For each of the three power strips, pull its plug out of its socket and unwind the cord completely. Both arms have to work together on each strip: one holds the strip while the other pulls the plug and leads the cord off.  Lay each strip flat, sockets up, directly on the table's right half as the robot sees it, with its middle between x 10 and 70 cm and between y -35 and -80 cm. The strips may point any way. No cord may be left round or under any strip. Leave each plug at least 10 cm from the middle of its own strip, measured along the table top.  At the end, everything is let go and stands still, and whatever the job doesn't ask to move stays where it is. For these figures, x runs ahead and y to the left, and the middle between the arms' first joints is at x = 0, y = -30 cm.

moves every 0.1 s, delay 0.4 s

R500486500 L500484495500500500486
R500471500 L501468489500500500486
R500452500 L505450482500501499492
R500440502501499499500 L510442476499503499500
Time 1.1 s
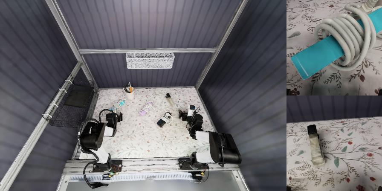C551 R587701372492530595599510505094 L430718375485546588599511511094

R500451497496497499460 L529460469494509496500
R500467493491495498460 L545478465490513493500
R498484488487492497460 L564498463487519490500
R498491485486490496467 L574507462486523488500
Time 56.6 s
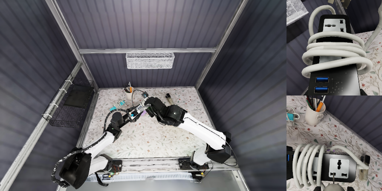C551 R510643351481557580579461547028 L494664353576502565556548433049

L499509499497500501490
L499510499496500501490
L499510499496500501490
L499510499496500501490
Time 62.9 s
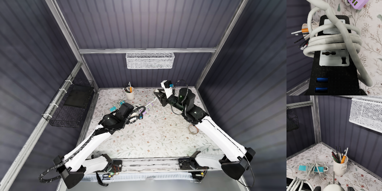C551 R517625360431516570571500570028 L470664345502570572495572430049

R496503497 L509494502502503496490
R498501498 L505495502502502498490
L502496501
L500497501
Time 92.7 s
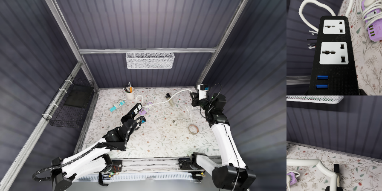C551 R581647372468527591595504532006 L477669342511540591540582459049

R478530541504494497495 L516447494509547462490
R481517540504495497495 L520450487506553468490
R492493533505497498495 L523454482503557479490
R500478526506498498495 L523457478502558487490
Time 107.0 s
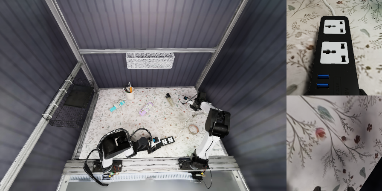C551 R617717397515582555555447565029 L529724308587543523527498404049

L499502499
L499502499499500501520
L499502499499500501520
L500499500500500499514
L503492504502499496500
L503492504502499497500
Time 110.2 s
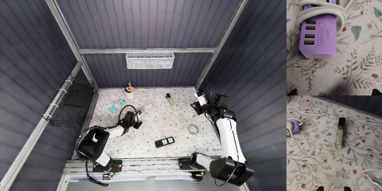C551 R586662360465562570590501544022 L488717360545566560572513432080

R501491499503501500500 L504478511509500496500
R501495501 L503482508507500497500
R501498502 L502485506505500498500
R501498502 L502490503503500498500
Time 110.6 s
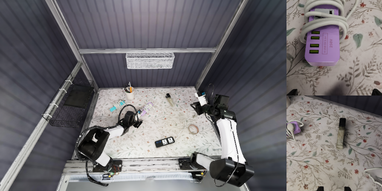C551 R586661360464561571590503543022 L489715362546562564572516432080

R501498502 L501495502
R501499502
R501499502
R501499502
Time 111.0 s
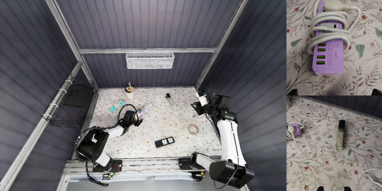C551 R586659359465559572590502543022 L489710364548557567572518433080

hold
hold
L499505502501500501500
L498510505503500501500
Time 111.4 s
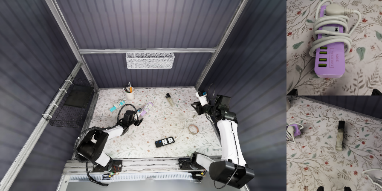C551 R586659359465559572590502543022 L489709364548555568573518434080

L498516509505500502500
L499524511505500503500
L504531515502500503500
L508529518
L509521519
L511511521503500500500
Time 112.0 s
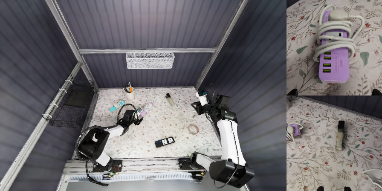C551 R586659360465559572590502543022 L490710367548552570573521435080

L511506519504500500500
L510509516
L508512512
L507513509
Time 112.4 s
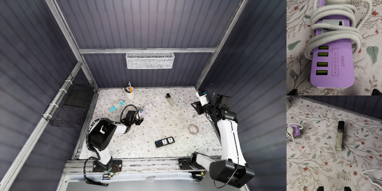C551 R586659360465559573590502543022 L491719371547554570572522434080

L506512508
L506512507
L506513507
L506513507
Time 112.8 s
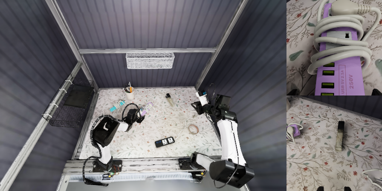C551 R586659360465559573590502543022 L493719376547551572573523436080

L505512504
L504511502
L503510500
L503510500499500501460
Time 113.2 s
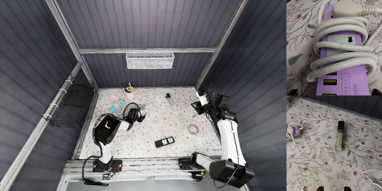C551 R586659360465559573590502543022 L495720379547551572573523436080

L503510500499500501460
L503510500499500501460
L502509499498500502460
L501508498498500502460
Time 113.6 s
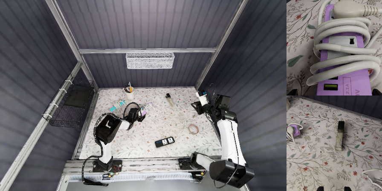C551 R586659360465559573590502543022 L495721379547551572573523436071

L500508497497500502460
L499508496497501502490
L499508496497501501490
L499508496497501501490
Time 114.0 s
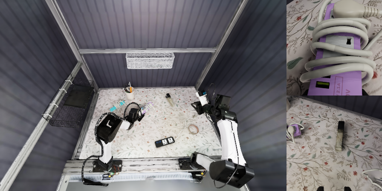C551 R586659360465559573590502543022 L496721380547550573573524437051

L499508496497501501490
L499508496497500501490
L499507496
L498507497
L499507497
L499507496
L499507497
L498507497
L499506497
L499505497
L499505497
L499505497
L499505498
L499505498
L499504498
L499504498
L499504498
L499504498
L499504498
L499504498
L499504498
L499504498
R499500499 L499488495
R498500499 L499473492499501501490
R493500498 L497452486500501502490
R488500497500499500500 L497431483503502502490
R474499494500498500500 L496412476508504502490
R463499491500497500500 L498394474514506500490
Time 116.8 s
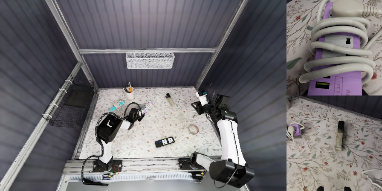C551 R586659360465559573590502543022 L496722380546551572573524436050

R452499487501497500500 L498383473520507499490
R449501486500498500500 L498382473523508499490
R444502486499499500500 L497393476522507499490
R441502488499500500500 L498401480521507498490
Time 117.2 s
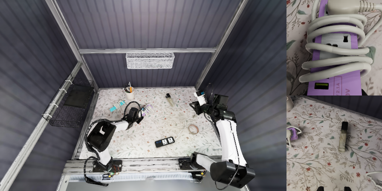C551 R581659359462559571589501546022 L493716369542566563569522431049

R437502488499500501500 L499409489521505496490
R436502489500502501500 L501412495522504494490
R442501492500503501500 L503419502522502492490
R447501496500504501500 L505424507522502490490
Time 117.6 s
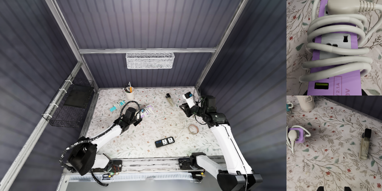C551 R560657354454559566583500556022 L491696355543567561560529426049

R457498501501506501500 L507428512522501488490
R461492502503506502500 L508429514522500487490
R478489504504506503500 L510428516523500485490
R491490506504506503500 L511426518524500484490
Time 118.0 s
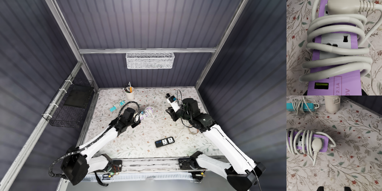C551 R536659346448561560576501565022 L489689348541570558553533422049

R501492507503506503500 L511426519524500484490
R502492507503506502500 L511425519524500484490
R501493506503505502500 L511426519524500484490
R501493505502504502500 L511430519523500484490
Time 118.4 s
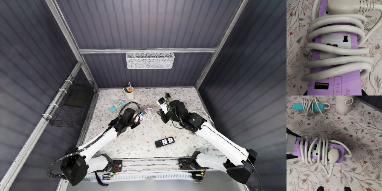C551 R523659344448562558575501566022 L488690346540572557552533421049

R501494504502503502500 L510444517520499486490
R500495502 L509462515515499490490
R500498501 L507477512510499493490
L506484510507500495490
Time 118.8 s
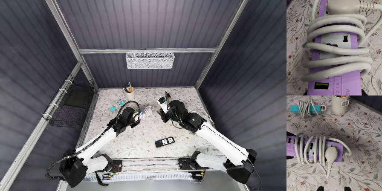C551 R524659345450561561577500564022 L489683347543567561553536423049

L505487508506500495490
L505490507505500496490
L504493504504500497490
L502497502
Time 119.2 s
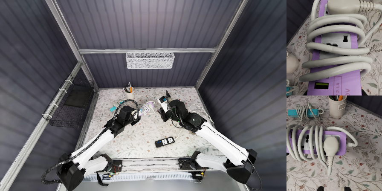C551 R524657347450559563579500562022 L490674349546558567555540427049

hold
L499504500
L499505499
L499505498
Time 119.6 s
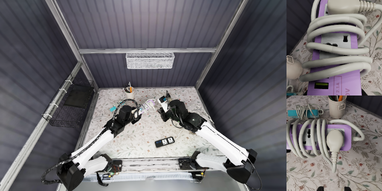C551 R524657347450559563579500562022 L491670351549552570557542429049

L500505498
L499505499
L499505499
L499505499
L499505499
L499504499
L500502499
hold
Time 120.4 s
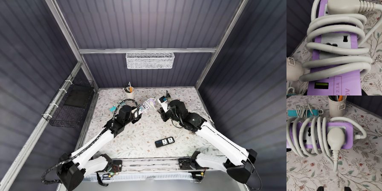C551 R524657347450559563579500562022 L491670352549551571557542430049

hold
hold
R496507505502501499500
R491511511504502499500
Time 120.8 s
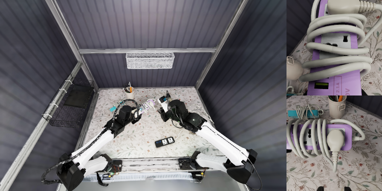C551 R524657347450559563579500562022 L491670351549552570557542430049

R487517517506503499500
R484519524507504499500
R488515522506504499500
R488512522505503499500
R490508521504502500500
R490508519503502500500
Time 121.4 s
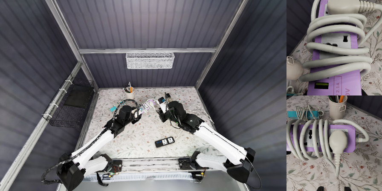C551 R522660348450557565579499561022 L491670351549552570557542430049

R492511517
R493510515
R495510515
R496510514
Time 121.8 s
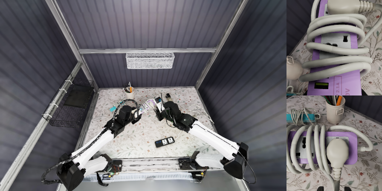C551 R518664353451555568580496560022 L491671351549552570557542429049

R496510513
R496510513
R496510514
R497509512
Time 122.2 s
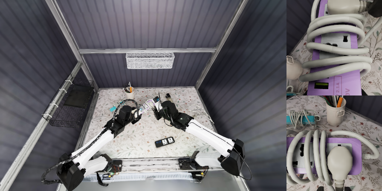C551 R515666355451554568580496560022 L491671351549552570557542429049

R498507510
R499505508 L502498500
R500505508 L502498500
R500505508 L502498500
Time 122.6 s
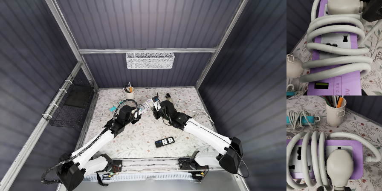C551 R514667357451554569580496560022 L490671351547553571558542430049

R500505508 L502498500
R499505507 L502498500
R500502504 L502498500
R501499503 L503498500
R501499502 L503498499
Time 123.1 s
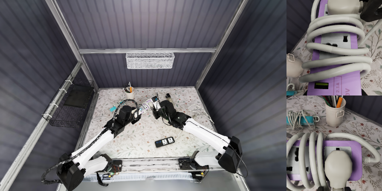C551 R514668358452554569580496560022 L490671352547553571558542430049

R501500502 L503498499
R501500502 L503498499
R502500502 L503498499
R502500501 L503499499
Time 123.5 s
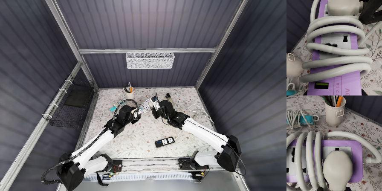C551 R513669359452554569580495560022 L490671352546553571558542431049

L503499499
L503499498
L503500498
L502500499
L502500499
R501501500 L502500499
R503500501 L502500498
R504499502 L502500499
R503498503 L502500499
R502498503 L502500498
R501498503 L501501498
R499498503 L500502498
R499498502 L499503499
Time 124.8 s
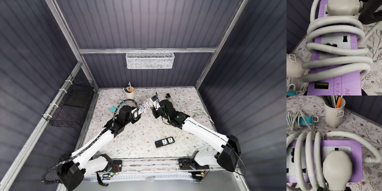C551 R514668359452554569580496560022 L490671352547552572558543431049

R499497502 L499503499
R499497502501499500478 L499503499
R499497502501499500478 L499502499
R497497500501499500487 L499502499
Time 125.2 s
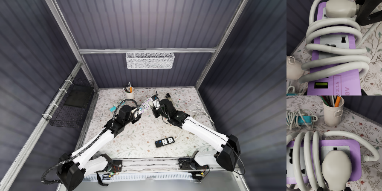C551 R514668360453555569581496559022 L491670352548551571558542430049

R497497500501499501487 L499502499
R497497500501499501487 L499502499
R497497500 L499502499
R497497500 L499502499
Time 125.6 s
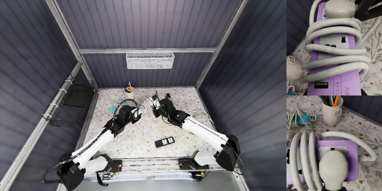C551 R515668360453556569581495559013 L491670352548551571558542430049

R497497500
R497496500
R497496500
R497496500
R498496500
R498496500
R498496500
R498496500
R499497500
R499496501
R499497501
R500494499
R501492498
R502488496503500502490
R504485495506500504490
R506481493509501505490
R508478491513502507490
R508475491516503507490 L498502501
R507473493518504507490 L496504502
R506471494519505506490 L495505503498498502490
R505468495520505506490 L493506504498497502490
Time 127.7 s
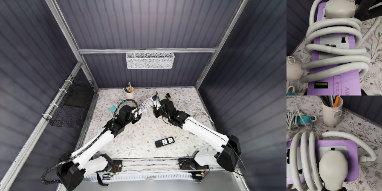C551 R515667360453554570581494559013 L491670351549551571558542430049

R505466495521505505490 L493506504498496502490
R505463495521504506490 L493506504498496502490
R505462495517502509490 L493507503498496503490
R505461495515499512490 L494507503497496503490
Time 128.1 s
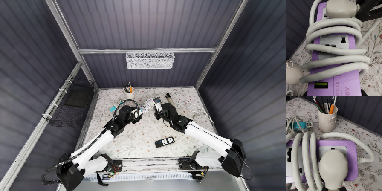C551 R517666358455545577583489555013 L493669351552550570556542429049

R504461495511496515490 L493507503497496503490
R504461494508494518490 L493508502497496503490
R503463493505493517490 L493511502497496503490
R502464492504493517490 L493511502497496503490
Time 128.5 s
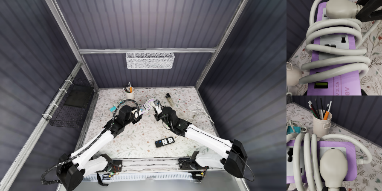C551 R518666357457538582584483551012 L493668350553549569555542428049

R502464491506496513490 L493510503498497503490
R503464491509500510490 L494511502498497503490
R503464492510501509490 L494510502498497503490
R504464492510500509490 L494509502498497503490
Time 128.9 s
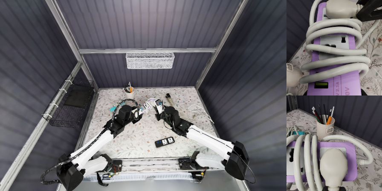C551 R518664357452535581583488555012 L494667350553548569556542428049

R503463492509500509490 L494509502498497503490
R503463492509500509490 L494508501499497503490
R503463493509500509490 L494506501499498502490
R503462493510500510490 L495505501
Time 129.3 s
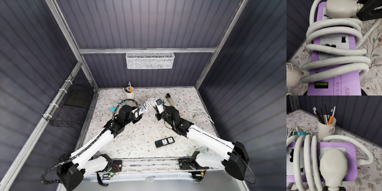C551 R518664357451535580583489555012 L494667351553549569556541428049

R503463493509499510490 L495504501
R503469495508500508490 L496504501
R505485501504501504490
R503499504 L499502498501502502490
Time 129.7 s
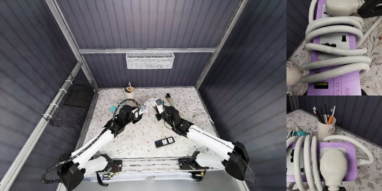C551 R518664357451535580583489555012 L493669351552550569556541428049

R503503504 L499502498501502503490
R503504504 L500501498501502502490
R503503504
R503503503
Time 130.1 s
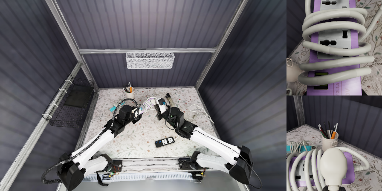C551 R518654354447524581582492557011 L492669352550550570559540430049

R502503503
R502503503
R501503502
R501503502
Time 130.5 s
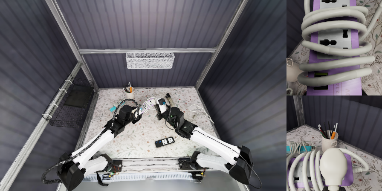C551 R518654354447524581582492556011 L492670351550551570557541429049

R501503502
R501503502
R501503502
R501503501
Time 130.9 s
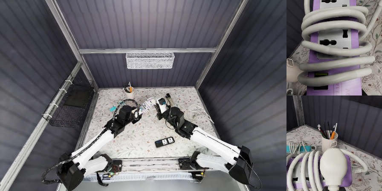C551 R518654355447524581582492556011 L492670351550551570557542429049

R501503501
R501503501
R501502501
R501502500
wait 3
R499502498499498500490 L494493498503494504490
R498504495498496500490 L487487497506488508490
R492504496496491500490 L474477495511479514490
R487504498494486501490 L463468495515470519490
R481504502492483501490 L452459496519463522490
R476504506491481500490 L443452498523457523490
R479508507492484500490 L444451500524463514490
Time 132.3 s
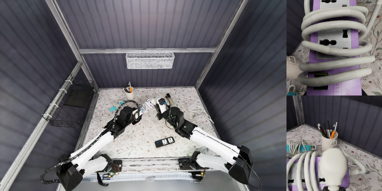C551 R518655354446524581582493557011 L491669349545552573557546432049

R486516506492487498490 L448454500524470507490
R495527506492492496490 L459460501522484494490
R502533508492496494490 L469462501521494484490
R508536512492501493490 L479460502519505476490
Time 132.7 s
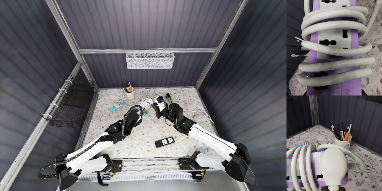C551 R512654356433525570572498569011 L485663346517547586559566453049

R513540515492504491490 L489457503516513471490
R515545518492506490490 L498456502513521469490
R518550520491508489490 L505455499511527469490
R520553523490509488490 L512452496509533470490
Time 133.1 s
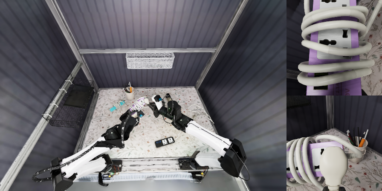C551 R506654356423522560562502578011 L477662344510538592561571464049

R518552520489508487490 L518449494508537472490
R516548518489507487490 L522447491508541475490
R515548518489507487490 L527444487508544479490
R512543516489505488490 L529444485508546484490
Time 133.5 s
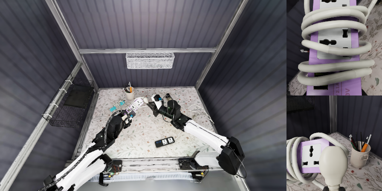C551 R505654358421518559560501580010 L471664344531537587566557452049

R511537517489506489490 L533439481510550488490
R510530518489505490490 L535437476513552492490
R509525519490505491490 L538439471515554495490
R504523515489502491490 L536445470517552499490
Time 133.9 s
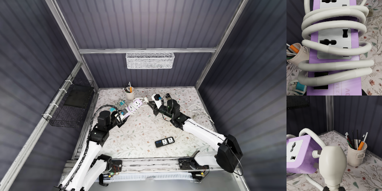C551 R506657361422520560561500579010 L468667346556541572563536431049

R503521516489502491490 L538454463517554502490
R499514514490501492490 L537461461517550503490
R490517503488495492490 L528461474519540505490
R487519497486492492490 L523462484523532506490
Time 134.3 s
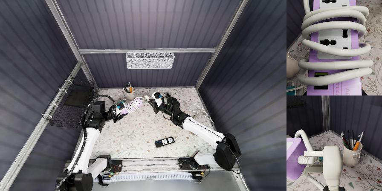C551 R508656365425520562564500577010 L467663348570548553545528415049

R486521496485492491490 L520465492525526508490
R487519492485491491490 L517470499527520511490
R487517489485491492490 L516472504527515512490
R487516486485491492490 L515473510529510512490
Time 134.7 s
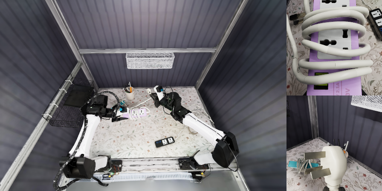C551 R510646373430516569570497571010 L472663338577561521503529404049

R488516485485492492490 L514474513530506512490
R488515482486492493490 L513471516531502512490
R488513480488492495490 L513468517533499511490
R489512477489493496490 L513469519531495510490
